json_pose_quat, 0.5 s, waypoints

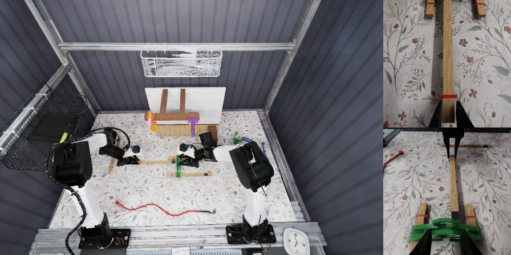R 331 -7 70, 1 88 -47, 100 -1 1, 34. L 349 229 39, -1 -65 -76, -100 1 0, 14. Camera -131 -53 891, 64 -2 -77, -2 -100 0
{"right": {"position": [0.331, -0.007, 0.070], "rotation": [0.359, -0.607, -0.606, -0.367], "gripper": 0.034}, "left": {"position": [0.349, 0.229, 0.039], "rotation": [0.246, 0.659, -0.668, 0.243], "gripper": 0.014}}

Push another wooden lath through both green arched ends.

{"right": {"position": [0.333, -0.008, 0.067], "rotation": [0.356, -0.615, -0.604, -0.361], "gripper": 0.000}, "left": {"position": [0.348, 0.216, 0.038], "rotation": [0.244, 0.660, -0.668, 0.241], "gripper": 0.012}}
